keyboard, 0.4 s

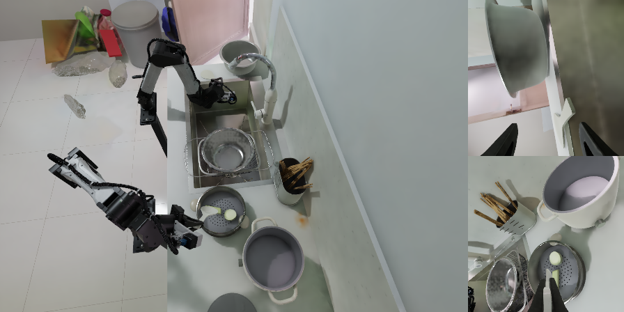R -106 764 192, 81 56 16, -23 56 -80, 4. L -76 980 1003, 32 22 92, -15 97 -18, 63. Camera 1245, 0 87 49, 100 0 0

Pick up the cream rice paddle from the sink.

R> x4 L> d5 f9 w17
